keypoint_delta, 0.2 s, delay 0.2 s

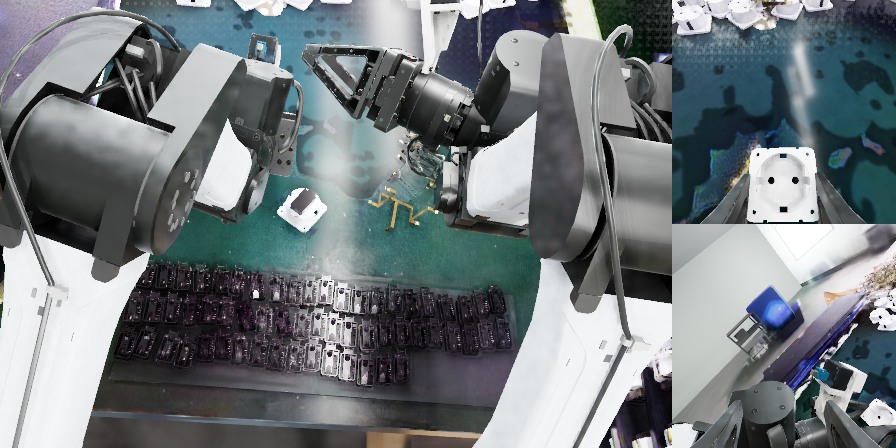R 55 471 447, -89 1 46, 35 67 66, 61. L -4 667 512, 10 62 78, 99 0 -13, 46. Camera 699, 12 86 49, 99 -13 0

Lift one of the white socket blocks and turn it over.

R500500500502503503498497497 L495468500495503498515510493
